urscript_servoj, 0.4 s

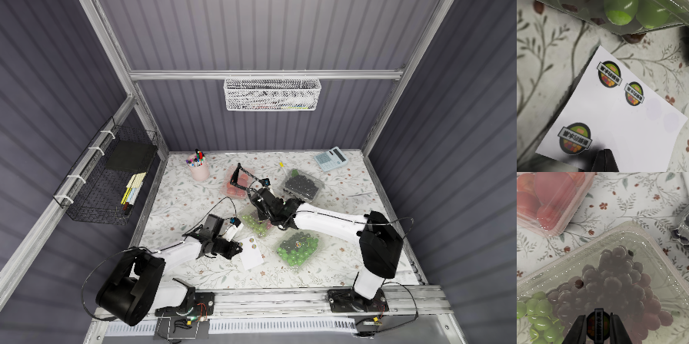R joints 54 100 73 -27 27 32, 324 8 129, 66 15 -74, 23 -97 1, 19. L joints -25 76 23 -12 32 -2, 184 121 15, 11 -64 -76, -53 -69 50, 0. Camera -118 47 879, 64 -1 -77, -2 -100 0
servoj([0.9354, 1.7511, 1.2751, -0.4753, 0.4706, 0.5519]) # right
rq_move(203) # right
servoj([-0.4366, 1.3209, 0.4020, -0.2092, 0.5621, -0.0384]) # left
rq_move(255) # left

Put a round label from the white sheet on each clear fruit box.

servoj([0.9271, 1.7853, 1.2527, -0.4237, 0.4350, 0.5287]) # right
rq_move(237) # right
servoj([-0.4366, 1.3255, 0.4005, -0.2283, 0.5538, -0.0340]) # left
